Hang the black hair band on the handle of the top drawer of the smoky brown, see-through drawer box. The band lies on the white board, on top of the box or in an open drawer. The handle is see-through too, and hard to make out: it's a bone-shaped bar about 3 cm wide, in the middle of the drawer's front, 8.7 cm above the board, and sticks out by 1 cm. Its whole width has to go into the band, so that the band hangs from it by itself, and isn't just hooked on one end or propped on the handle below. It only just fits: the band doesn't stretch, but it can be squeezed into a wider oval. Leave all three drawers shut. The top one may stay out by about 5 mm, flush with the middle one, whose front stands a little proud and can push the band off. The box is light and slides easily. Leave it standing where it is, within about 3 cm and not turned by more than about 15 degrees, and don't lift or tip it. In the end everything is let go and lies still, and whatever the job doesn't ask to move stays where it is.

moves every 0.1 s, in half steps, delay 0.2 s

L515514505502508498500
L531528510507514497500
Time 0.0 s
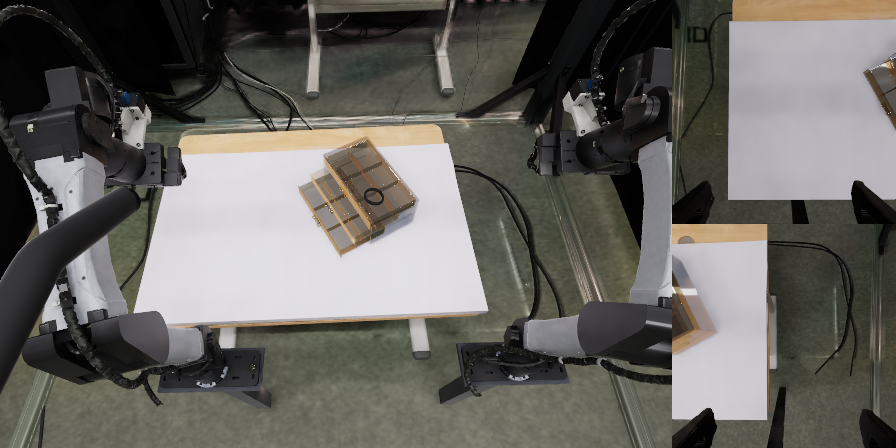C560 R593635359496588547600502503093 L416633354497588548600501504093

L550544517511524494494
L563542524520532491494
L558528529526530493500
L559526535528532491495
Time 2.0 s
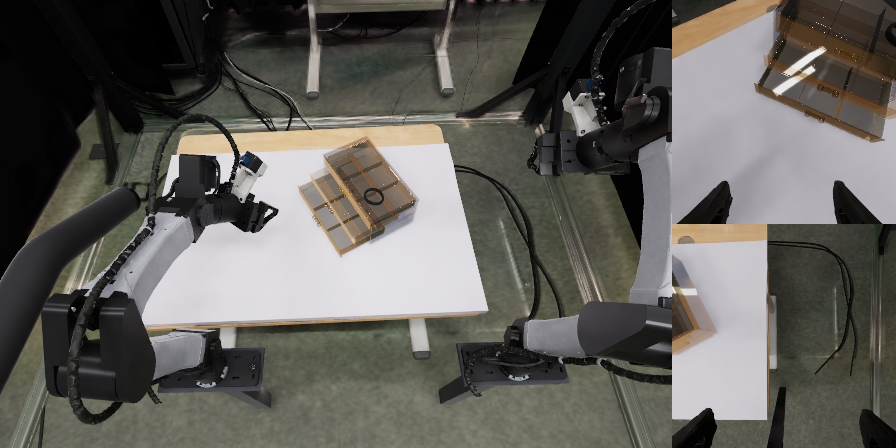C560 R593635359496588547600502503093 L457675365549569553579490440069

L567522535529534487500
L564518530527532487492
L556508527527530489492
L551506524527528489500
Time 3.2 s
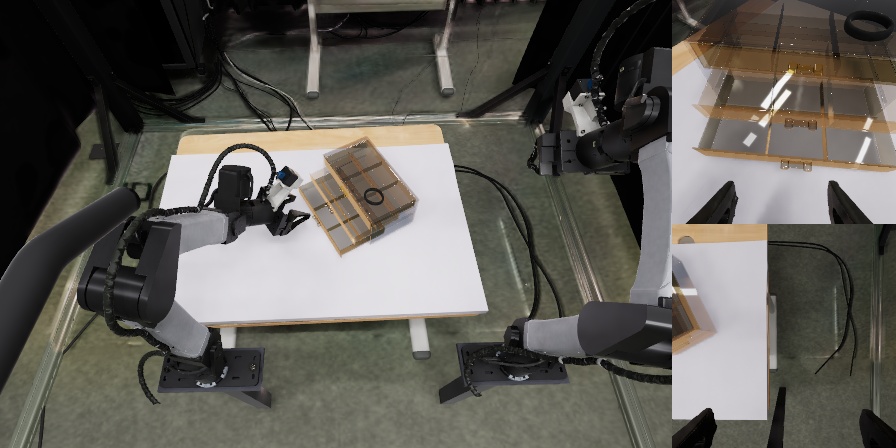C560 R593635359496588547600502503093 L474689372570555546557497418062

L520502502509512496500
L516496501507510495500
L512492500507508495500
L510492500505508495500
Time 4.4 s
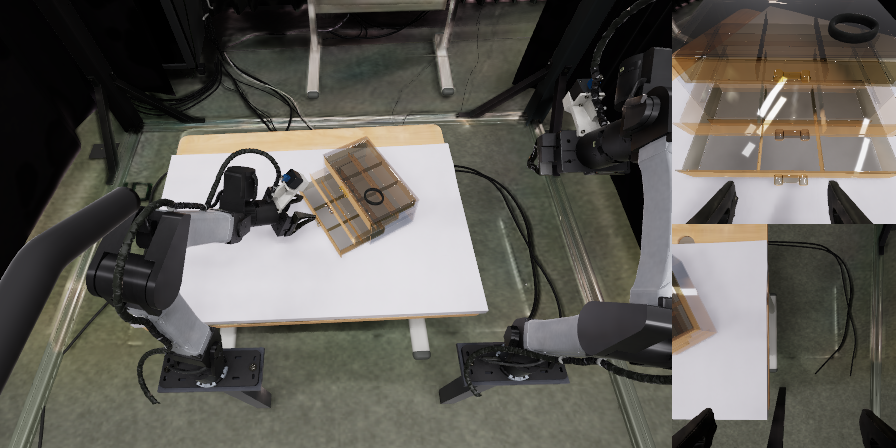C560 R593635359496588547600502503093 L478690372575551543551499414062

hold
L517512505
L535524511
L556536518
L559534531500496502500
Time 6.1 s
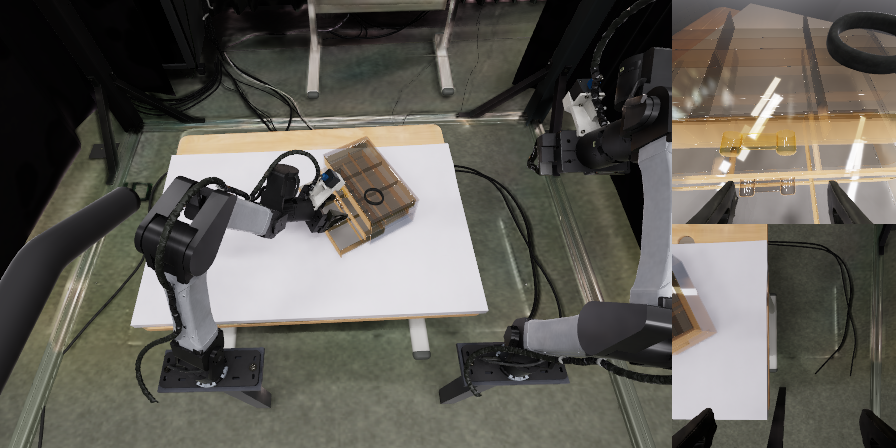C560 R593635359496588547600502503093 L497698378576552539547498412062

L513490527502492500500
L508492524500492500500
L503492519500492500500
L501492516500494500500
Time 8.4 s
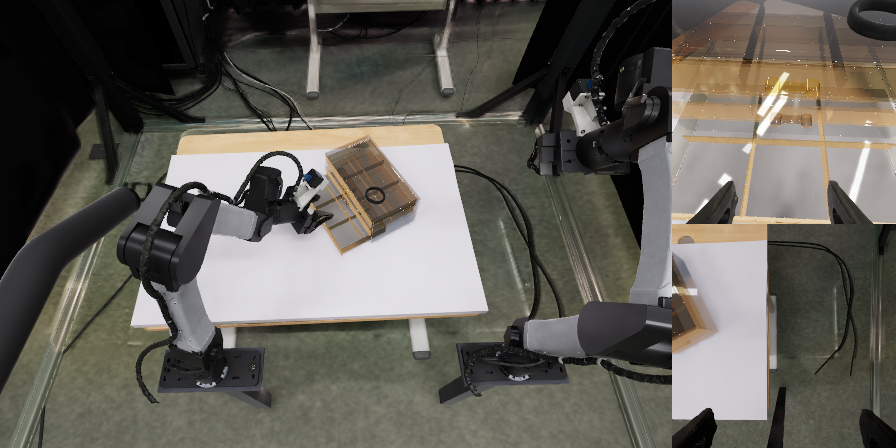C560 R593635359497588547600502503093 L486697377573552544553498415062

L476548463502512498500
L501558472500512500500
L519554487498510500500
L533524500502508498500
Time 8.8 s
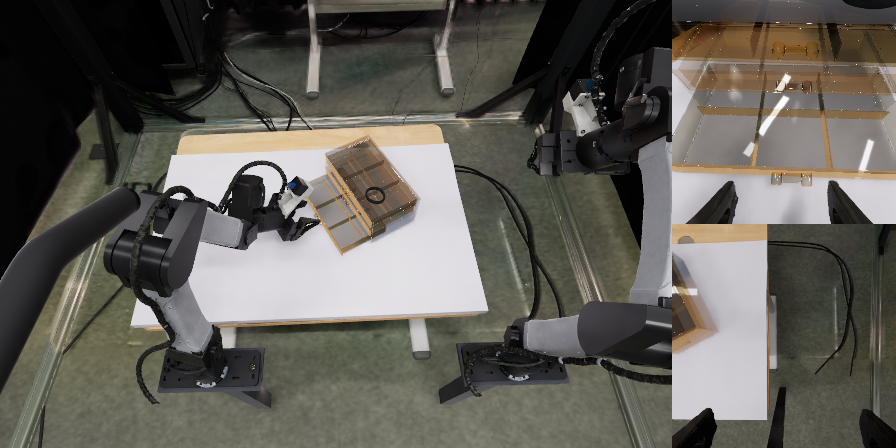C560 R593635359497588547600502503093 L479700373573551545552499415062

L537504509504506499500
L544494516
L545498521
L549502523
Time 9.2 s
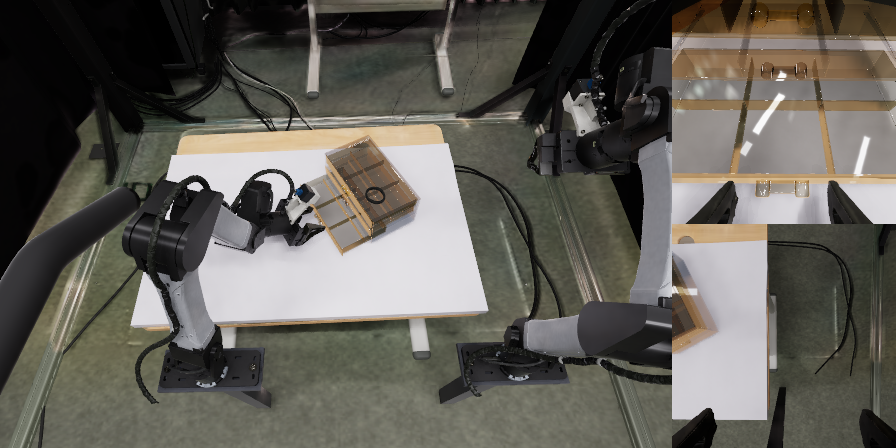C560 R593635359497588547600502503093 L483704374575551542550499413062

L549504523
L532504514
L526504513
L522506510
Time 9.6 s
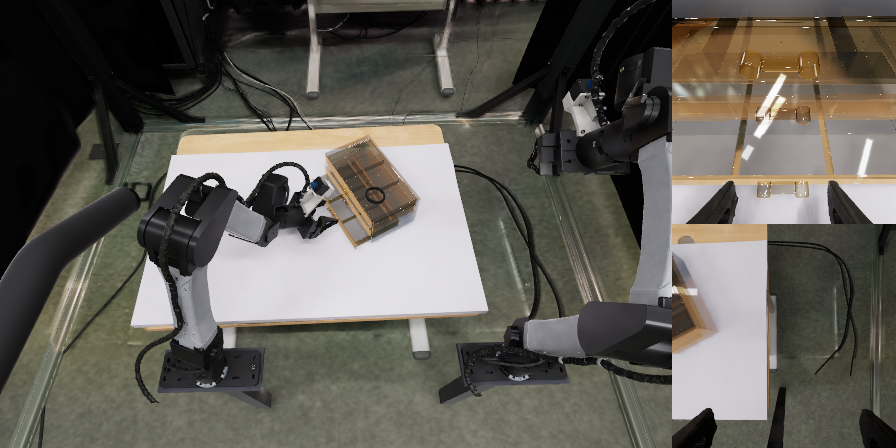C560 R593635359497588547600502503093 L491704379575551543549500413062

L526508511
L520510504
L514512501
L512512500
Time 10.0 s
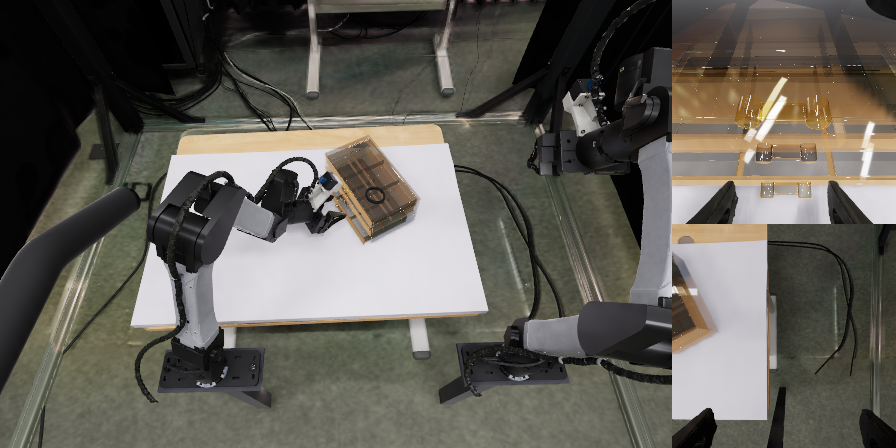C560 R593635359497588547600502503093 L496703382575550543550501413062

L512512500
L509514498494500501500
L509514498493500503500
L511514498493502503500
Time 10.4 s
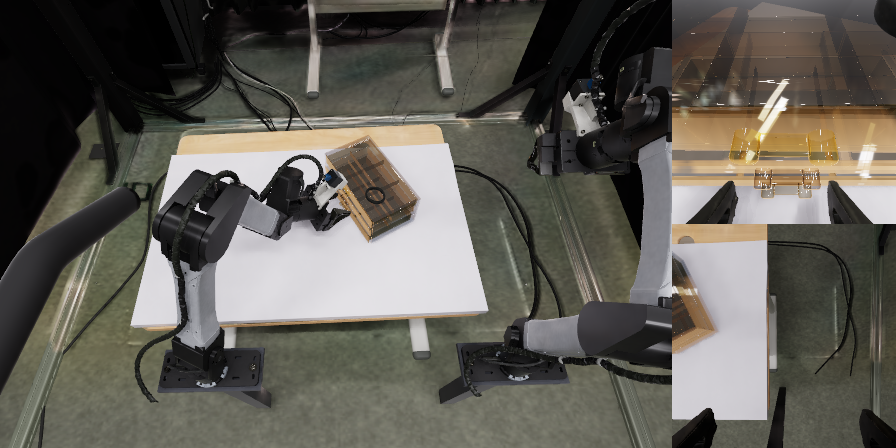C560 R593635359497588547600502503093 L499703383575549544550501413062

L511514498495502503500
L507512495
L503510493
L501510492
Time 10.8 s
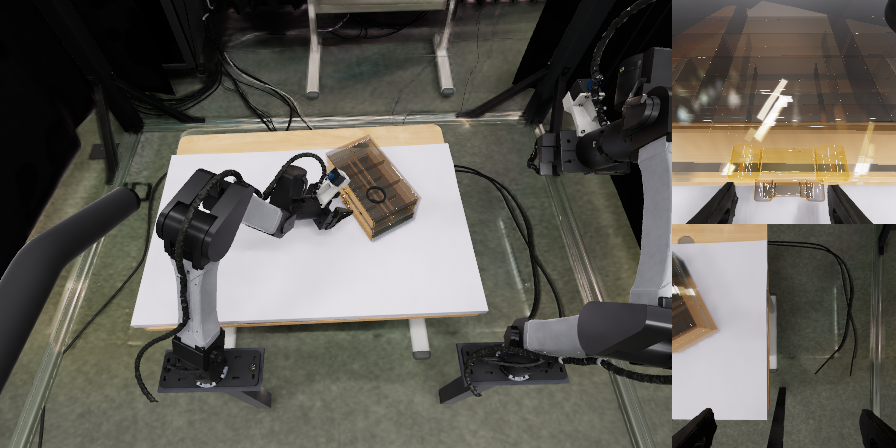C560 R593635359497588547600502503093 L500703384575550544550500413062

L501510492
L501510492
L501510492
L501510492
L501510492
L499508494
L499504496
hold
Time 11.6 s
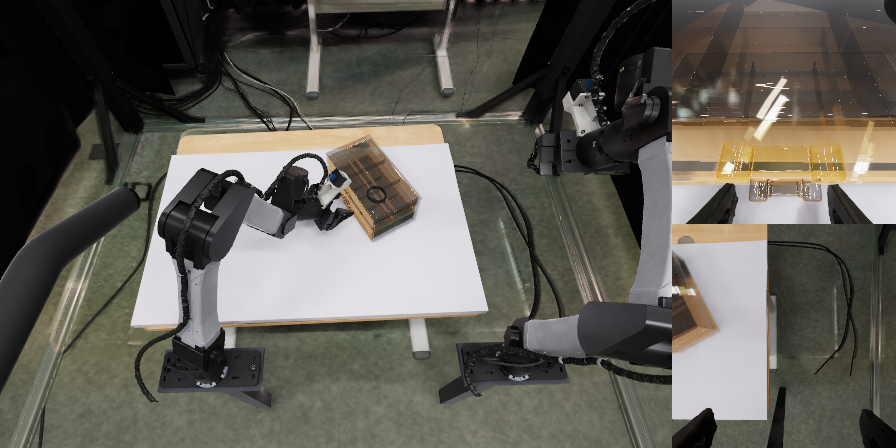C560 R593635359497588547600502503093 L500704384575551543550500413062

hold
hold
hold
L481492490498494500500
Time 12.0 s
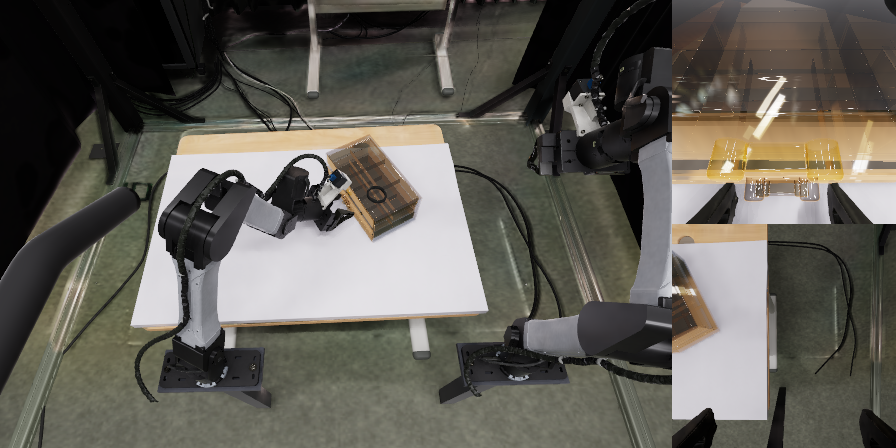C560 R593635359497588547600502503093 L501705383575551542550500413062

L465482481496488499500
L449464468494476501500
L439434468496464501500
L453410481498452502500
L468408488495446503500
L483420491491444504500
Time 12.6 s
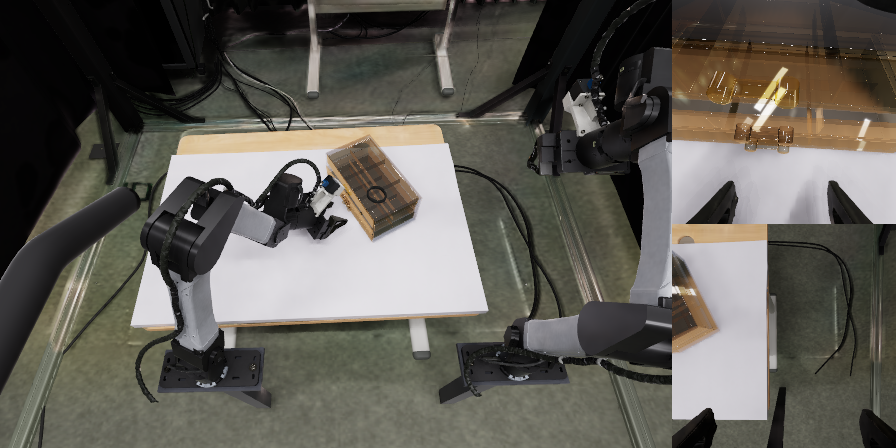C560 R593635359497588547600502503093 L495701377570555546557496418062

L490436486485442505500
L486440489482438507500
L484430497484436507500
L482420499489434506500
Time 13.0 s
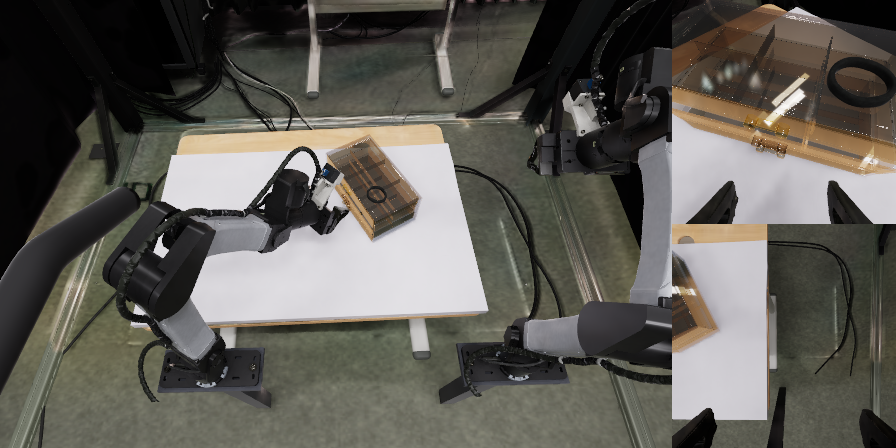C560 R593635359497588547600502503093 L496687373556558559575495434062

L480420496489434506500
L480434496488434508500
L482444497488432508500
L486456499488432508500
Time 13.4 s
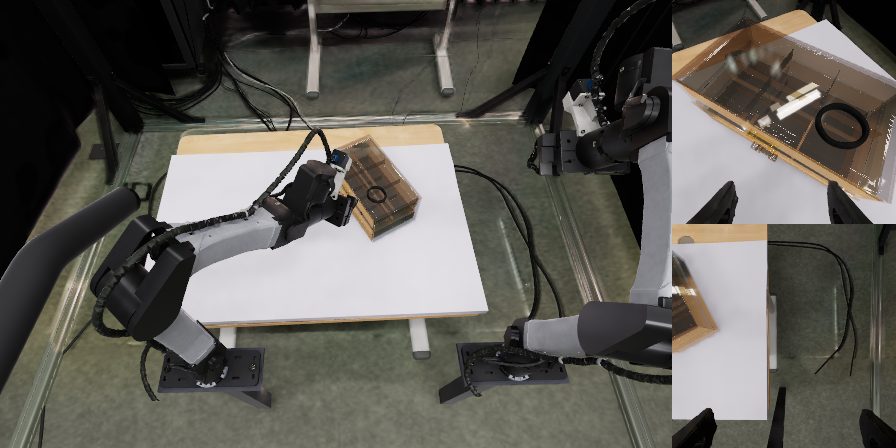C560 R593635359497588547600502503093 L500676373541562567587493452062

L491474502488432512500
L497496506485434514500
L499506506485434514500
L504512509487434514500
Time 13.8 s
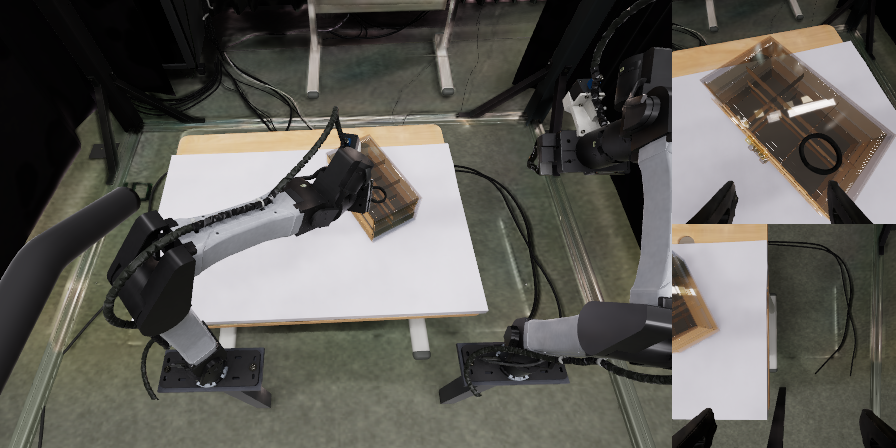C560 R593635359497588547600502503093 L506667373523566571597492476062

L506514509489436514500
L491512504494450513500
L484512501495454513500
L480508500497460514500
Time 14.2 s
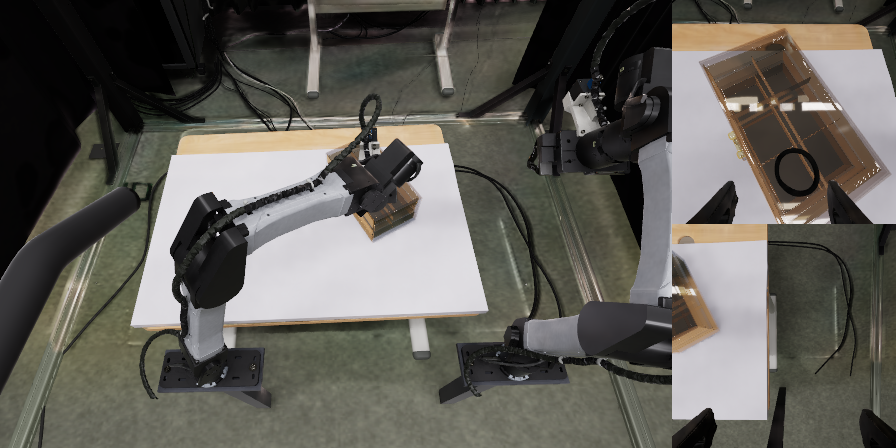C560 R593635359497588547600502503093 L515668376503572569600494502062

L493502507500462512500
L489506502499468514500
L482504497499476514500
L478502496499478514500
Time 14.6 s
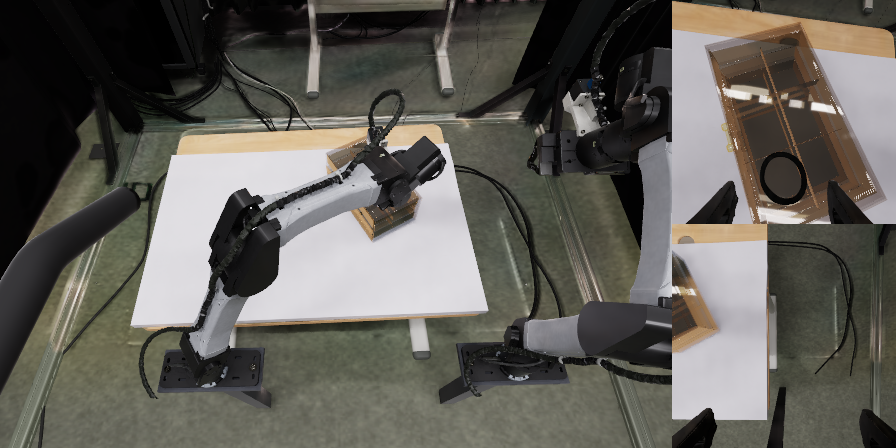C560 R593635359497588547600502503093 L518670377491575566598495519062

L478498500501480514500
L485498503502480513500
L486502501501482514500
L486504499501482516500
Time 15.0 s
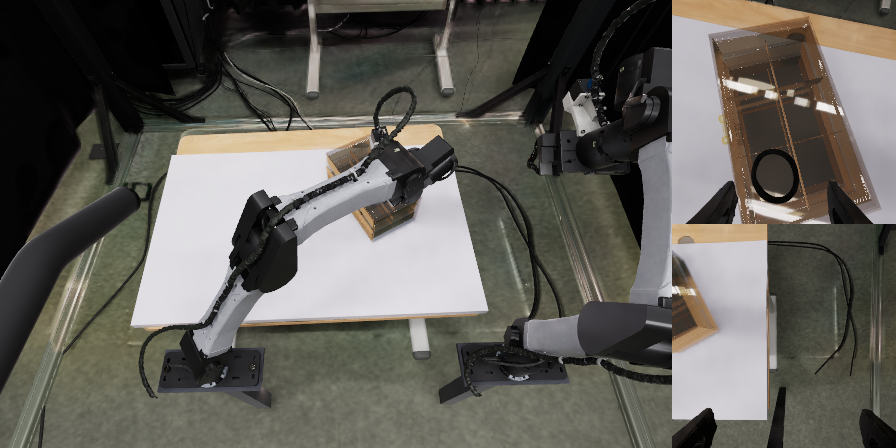C560 R593635359497588547600502503093 L521671378485576563596496528062

L480502498501486516500
L474500497501488516500
L468498496503492517500
L472496499506494513500
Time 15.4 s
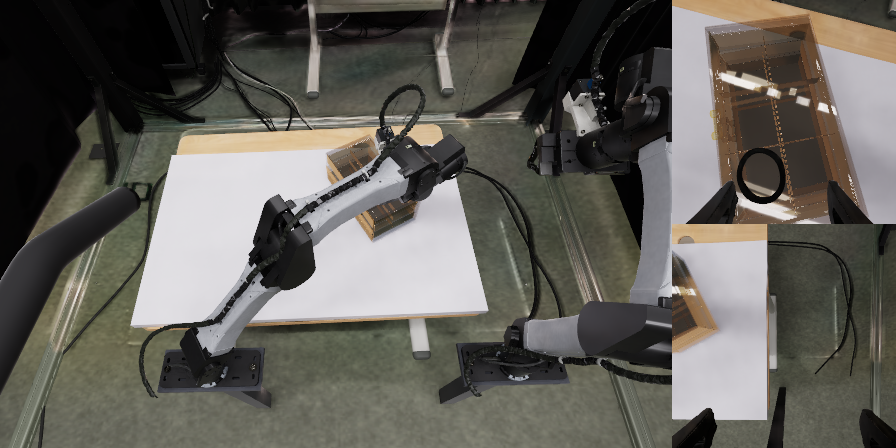C560 R593635359497588547600502503093 L523672378482577561595497532062

L475496502506494513500
L475494502506494513500
L481488503506496509500
L487494502505498507500
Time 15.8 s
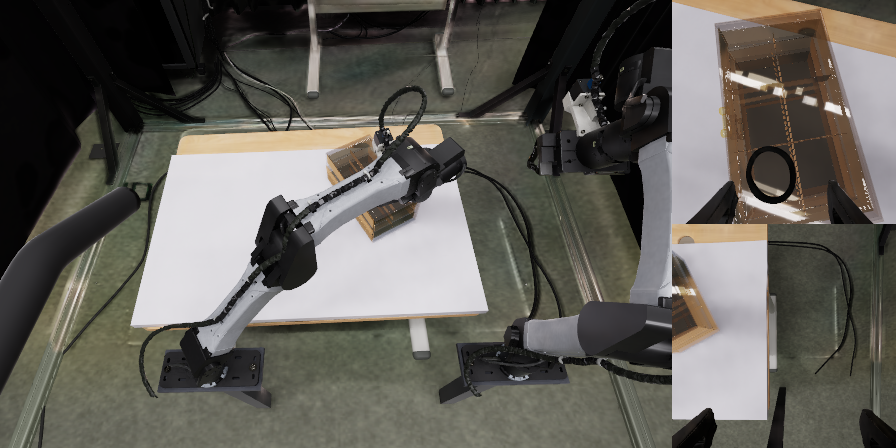C560 R593635359497588547600502503093 L521672378478577560594500535062

L494498501
hold
hold
hold
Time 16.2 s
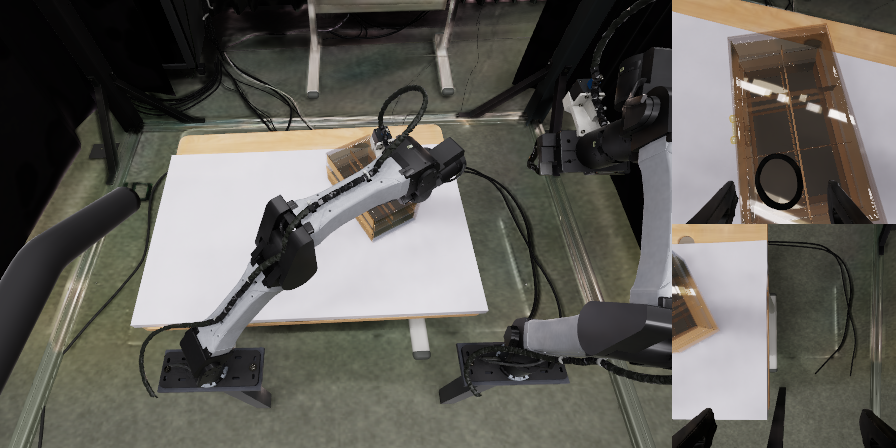C560 R593635359497588547600502503093 L519671378475574562593502536062

hold
hold
hold
hold
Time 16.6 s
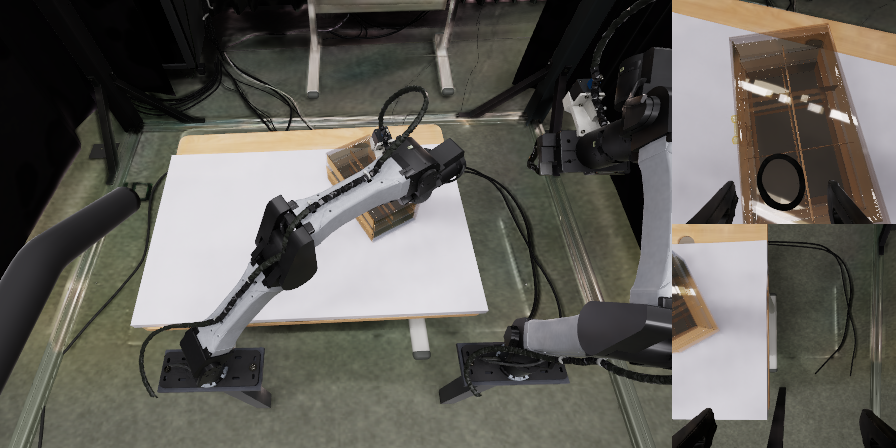C560 R593635359497588547600502503093 L519671378474574562593503536062

hold
L500516500498496498500
L496530501498490498500
L495544503500486498500
L497554506500486498500
L499554506500490498500
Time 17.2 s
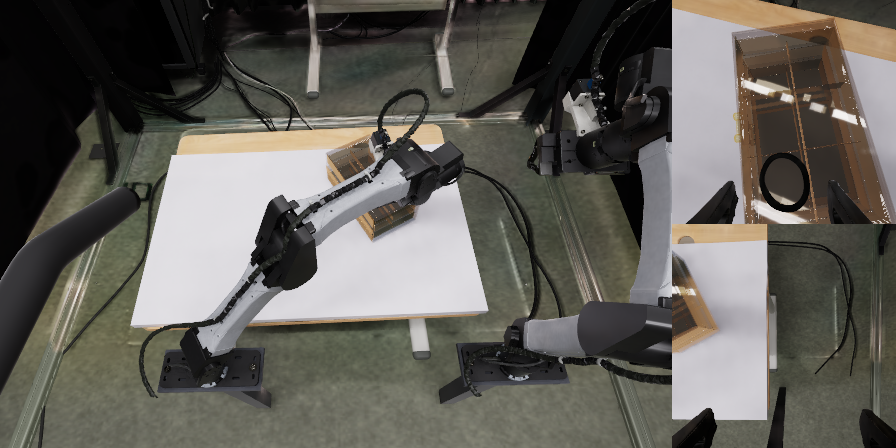C560 R593635359497588547600502503093 L518674378472575561592503538062

L501546508500494500500
L504534509
L506524509
L505522507
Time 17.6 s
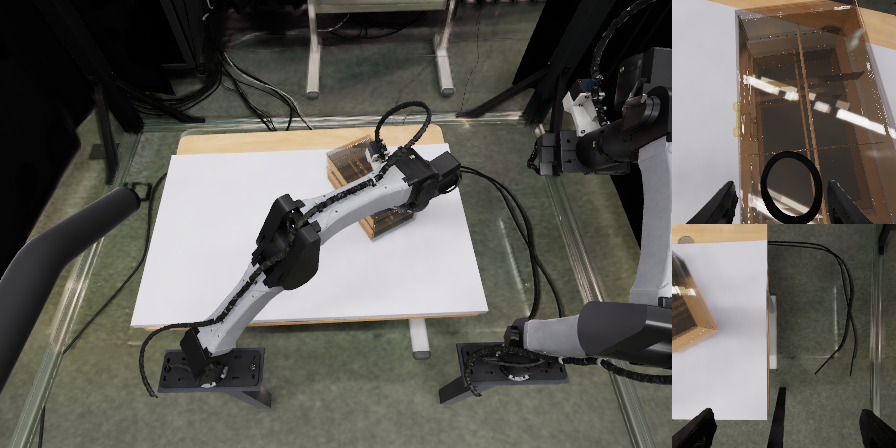C560 R593635359497588547600502503093 L517679377470575559591504541062

L503516507
L502510509
L501508508
L501508506
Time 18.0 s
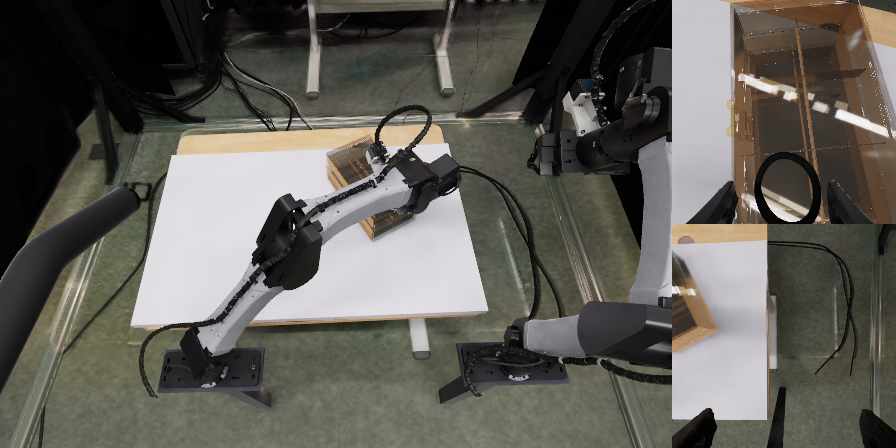C560 R593635359497588547600502503093 L518681377470575559591504541062

L501508506502498498491
L501508504502498500491
L501508504500498500495
L500504502
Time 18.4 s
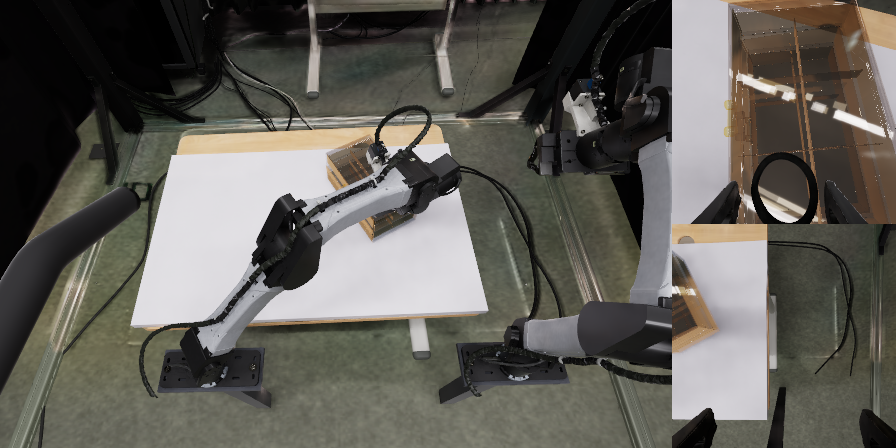C560 R593635359497588547600502503093 L518681378471575559591503541055

L502502502
hold
L504502501500500500490
L502502500500500500490
L500502500500500500495
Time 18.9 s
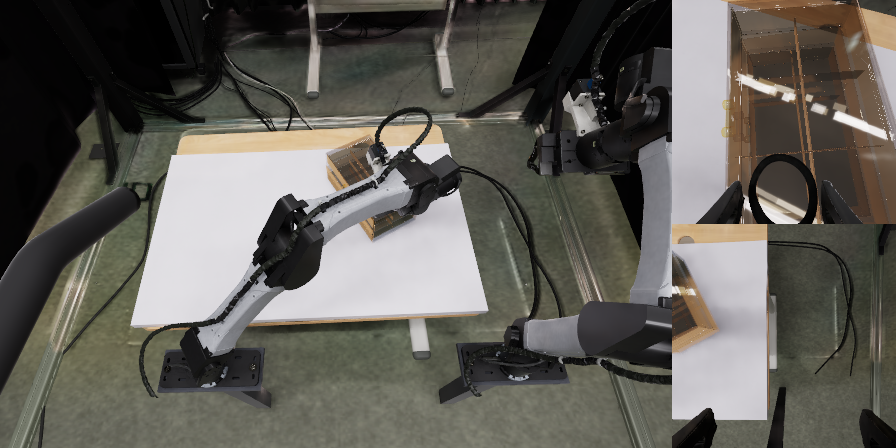C560 R593635359497588547600502503093 L518682378470574560591502542051

hold
hold
hold
L498500498498502500489
L498502498498502500489
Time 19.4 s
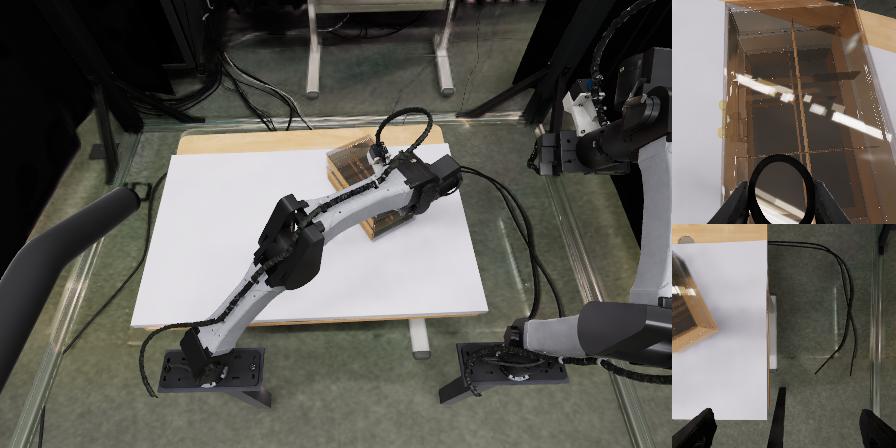C560 R593635359497588547600502503093 L519682378471574560591502542044

L497500495498500502494
L495500493
L495500493
L495500493
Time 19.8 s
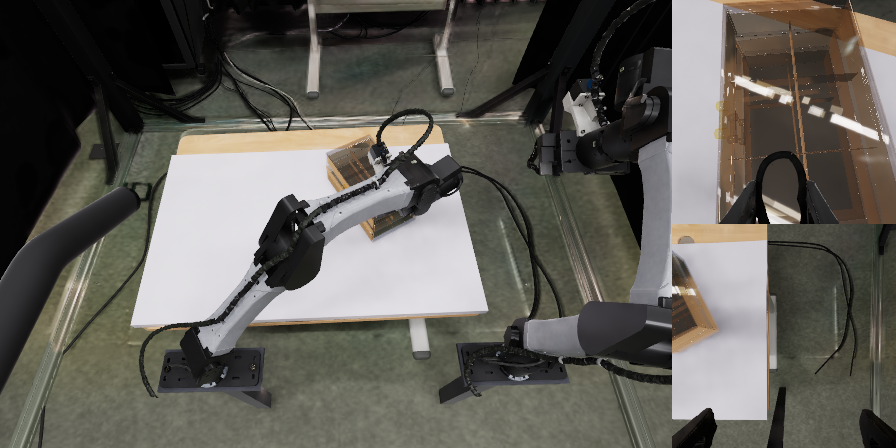C560 R593635359497588547600502503093 L519682379471573561591501542034

L495502495
L495500493
L493484493
L491468492
L481450490501500496500
L474434495508500491500
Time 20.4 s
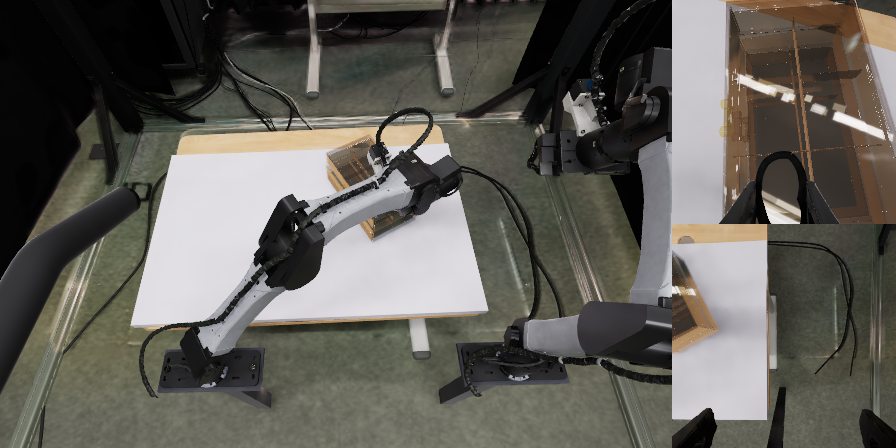C560 R593635359497588547600502503093 L518682377470575559591504542034

L455436490513500482500
L449432492521498475500
L465438504524500472500
L485446515528500469500
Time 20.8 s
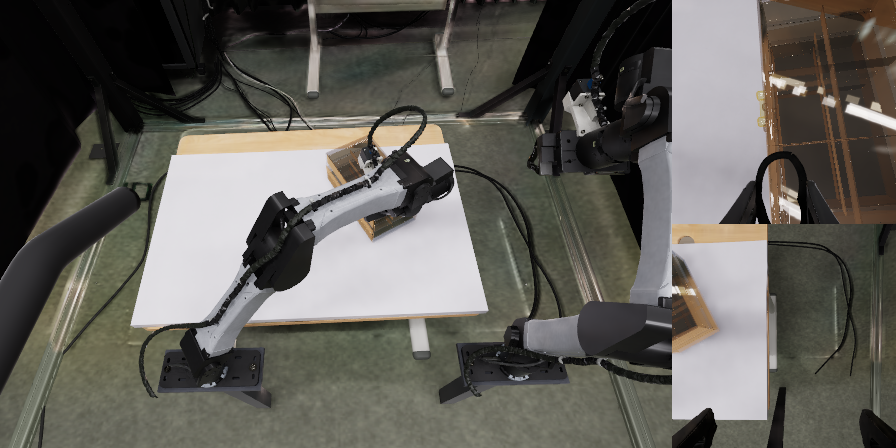C560 R593635359497588547600502503093 L510680372467577555590509542034

L495460517526500470500
L494468513523500474500
L497460518523500476500
L500456520523500476500
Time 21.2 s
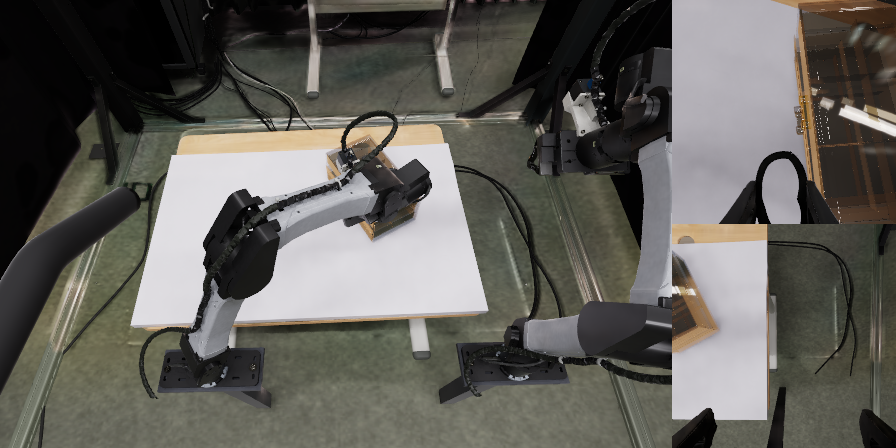C560 R593635359497588547600502503093 L502678368472577557590502543034

L508456522522500480500
L506458521520500481500
L505460519519500483500
L499462516519500483500
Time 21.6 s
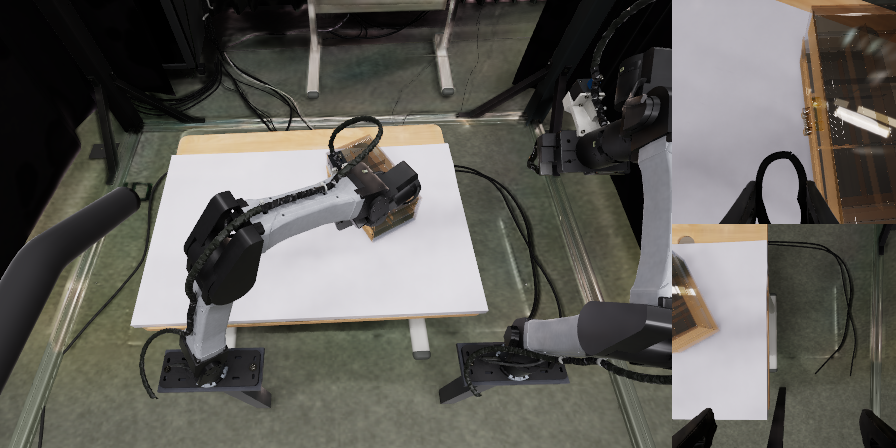C560 R593635359497588547600502503093 L499677368475577559590497543034

L497460516519500483500
L501458518519500483500
L506458521519500483500
L512460523519500485500
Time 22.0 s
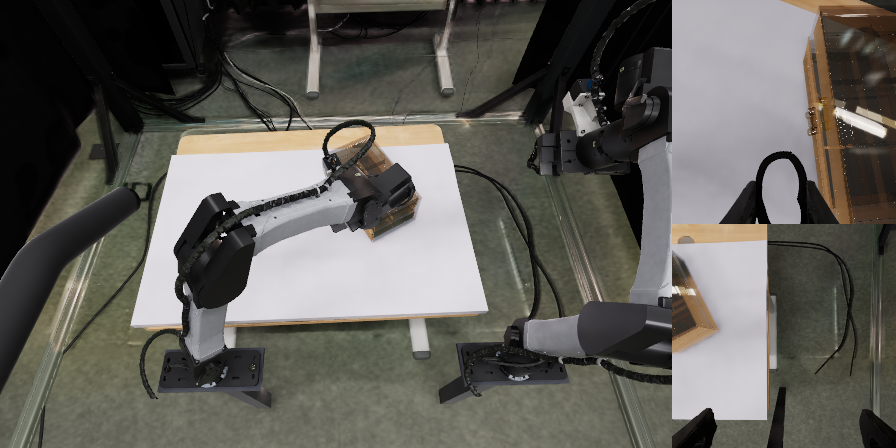C560 R593635359497588547600502503093 L497677366476577559590494543034

L512462523517500487500
L512464523517500487500
L512464521517500487500
L511466518516500489500
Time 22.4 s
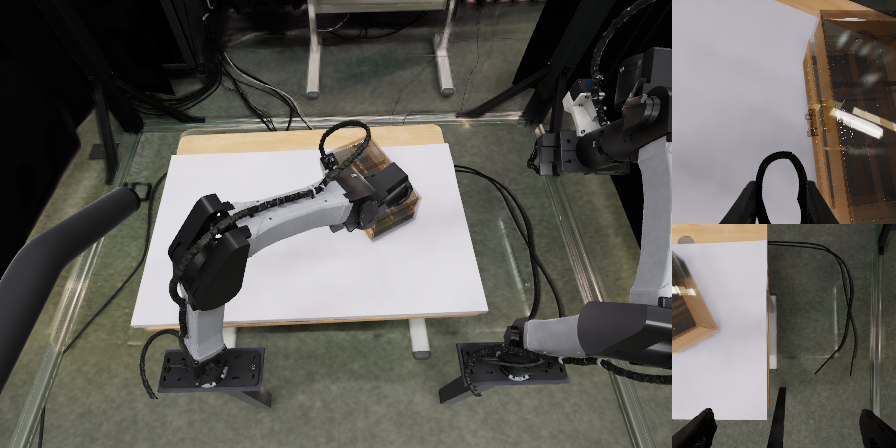C560 R593635359497588547600502503093 L497677367478577560590492543034

L507474516512500492500
L504486511509500498500
L501496508
L497500504
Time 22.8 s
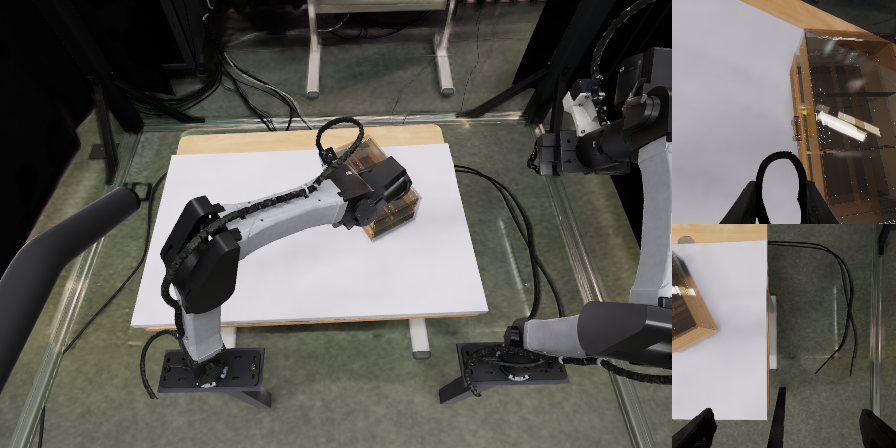C560 R593635359497588547600502503093 L498672368483575564589485542034

hold
L498504500
hold
hold
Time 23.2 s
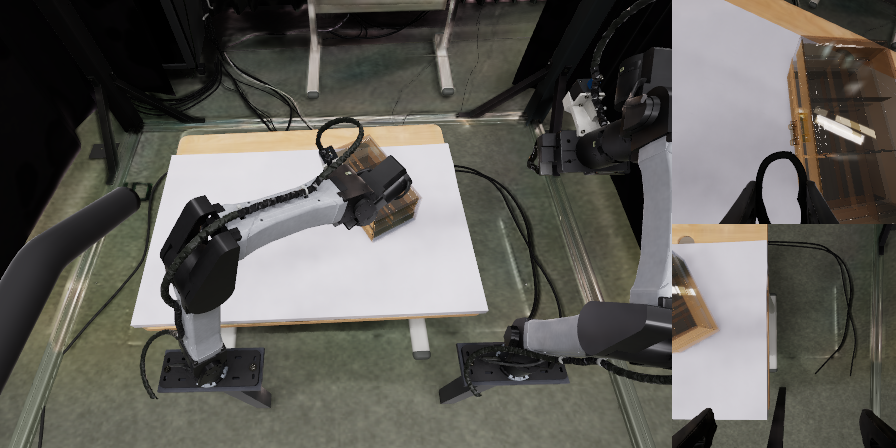C560 R593635359497588547600502503093 L498672369482573566589484542034

hold
L497508504506500489500
L495512507510500478500
L492512511519498465500
L502500521525500454500
L516496525529502444500
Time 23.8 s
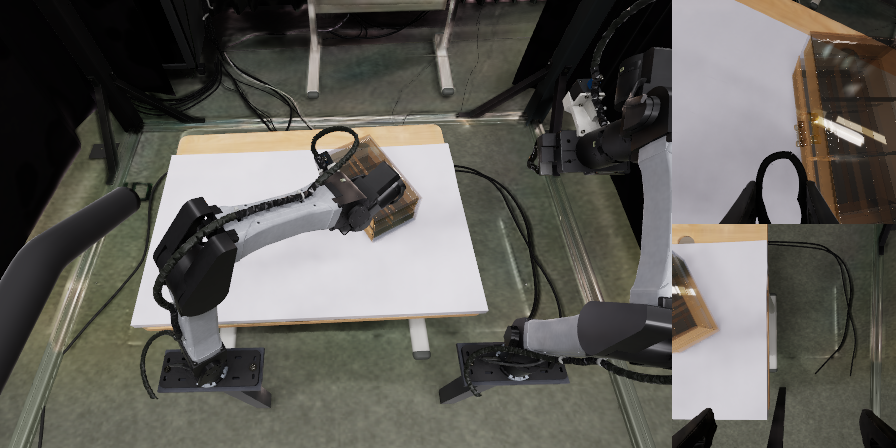C560 R593635359497588547600502503093 L494676369484572567588480543034

L523496529529502440500
L527496529530504438500
L529492530532504439500
L529488532532506437500
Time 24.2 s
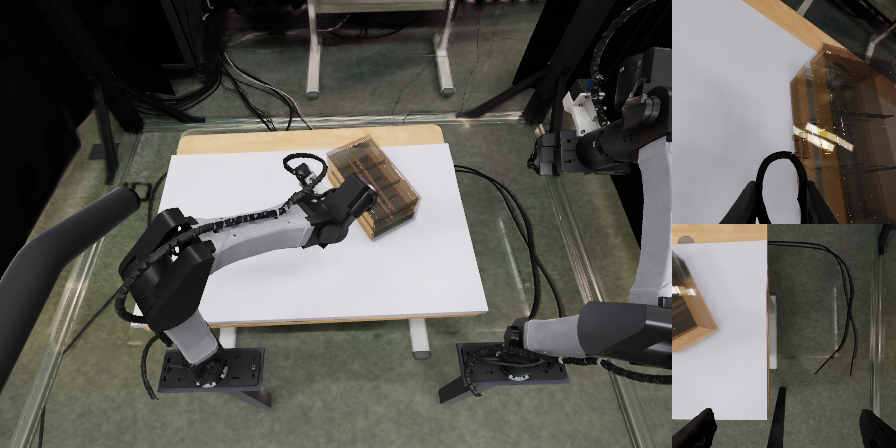C560 R593635359497588547600502503093 L490679370495567574582460541034

L531482532534506435500
L531478532534506435500
L531474530535506433500
L531470530537506432500
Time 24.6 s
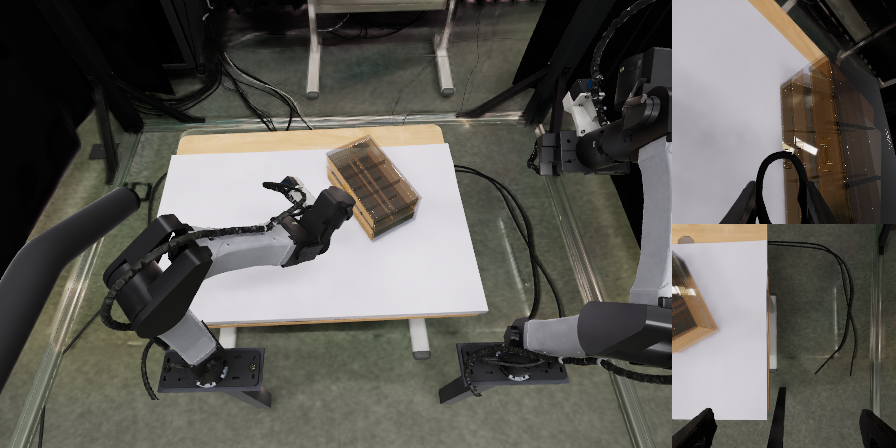C560 R593635359497588547600502503093 L488684372507557582571439536034

L529474530537506432500
L529482530535506433500
L529482528534506435500
L536474525534508435500
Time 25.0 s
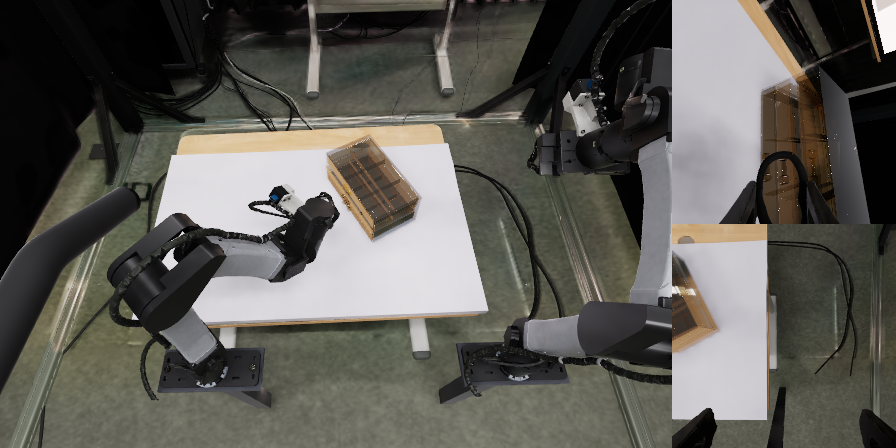C560 R593635359497588547600502503093 L487686375518542589553420527034

L538468523534508439500
L537466519532508447500
L536466515527508454500
L535468511524508460500
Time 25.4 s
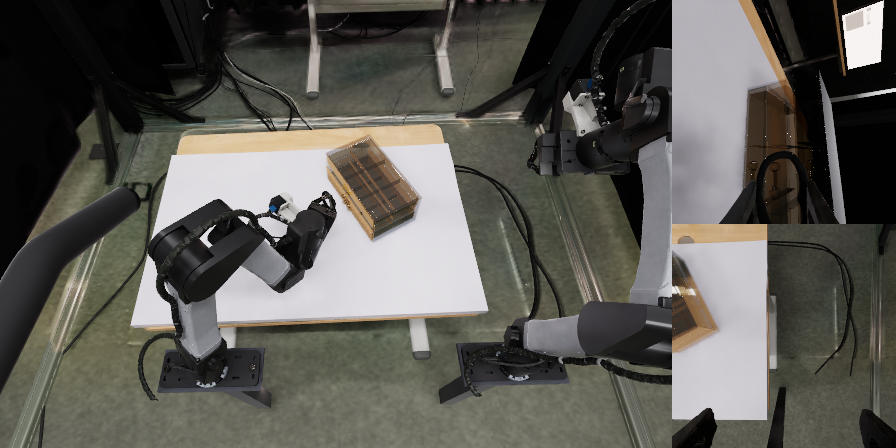C560 R593635359497588547600502503093 L488689378525527593534408517034

L535472511521508463500
L535474509518508467500
L531474506515510474500
L526474501512508480500
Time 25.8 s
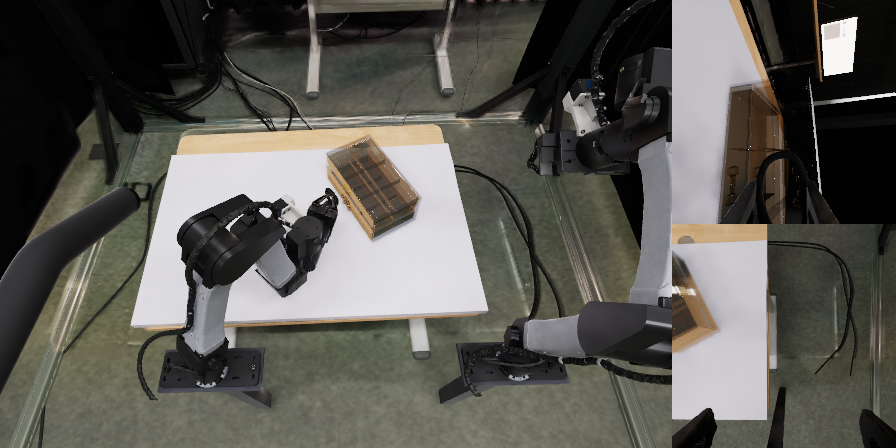C560 R593635359497588547600502503093 L490689380527515595521403510034

L522478500509508483500
L523486498506510487500
L520492500504508489500
L518494499503508493500
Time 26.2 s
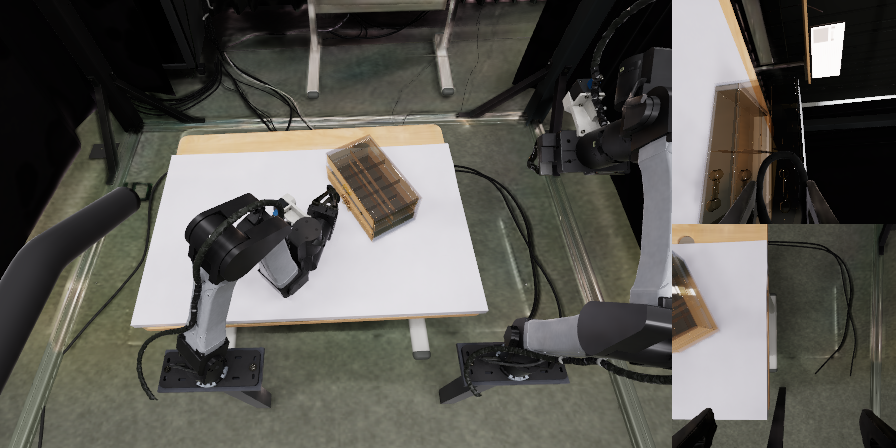C560 R593635359497588547600502503093 L491687381527510596515401506034

L514496499503506496500
L511498498
L507500497
L505502497
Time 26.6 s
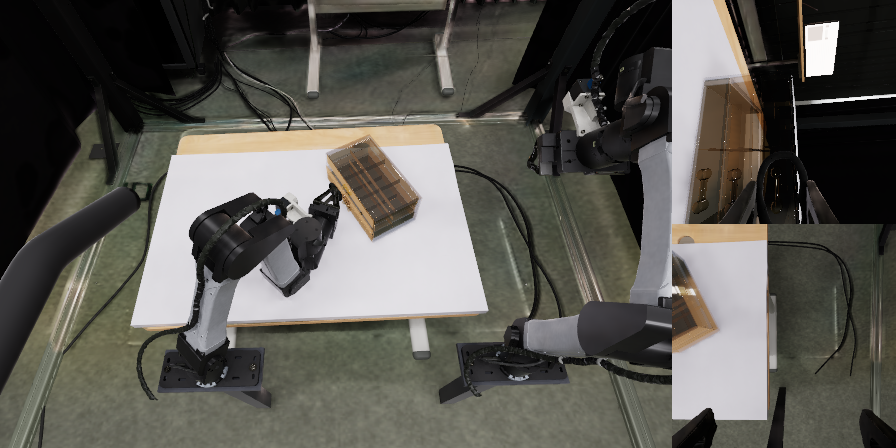C560 R593635359497588547600502503093 L492686381529507595511401503034

hold
hold
hold
hold
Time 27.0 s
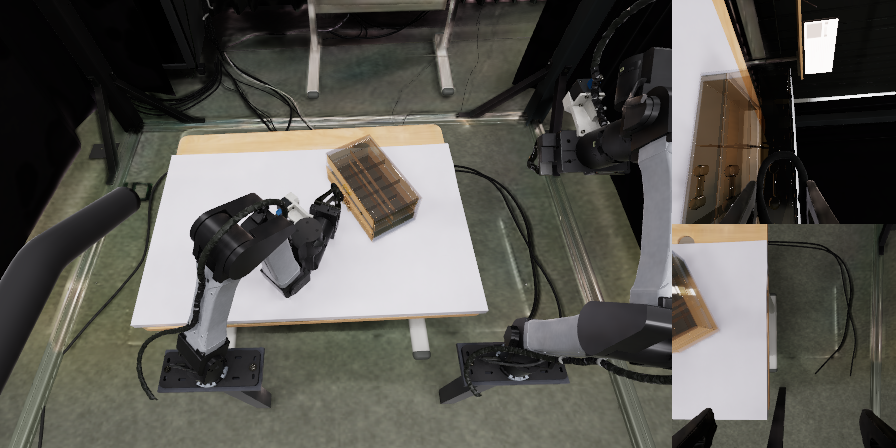C560 R593635359497588547600502503093 L493686381530506595511401503034

L502510502
L506516503
L506518503
L507510505
L509498508
L512494510
L513498508
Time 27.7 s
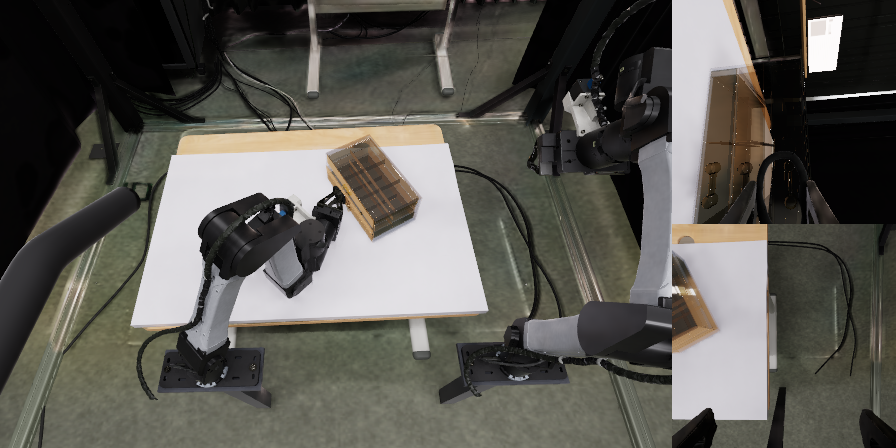C560 R593635359497588547600502503093 L495689382531507595512401504034

L507504505
L499508504
L495510503
L495510503495498503500
